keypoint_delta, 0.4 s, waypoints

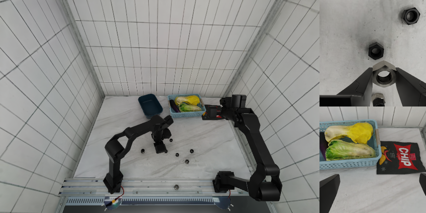R 371 588 494, 0 64 77, 100 -1 1, 86. L 0 807 378, -3 100 -2, 28 -2 -96, 19. Camera 880, 2 75 66, 100 -2 0

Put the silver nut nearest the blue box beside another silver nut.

R500500500 L487520488496500519507499482
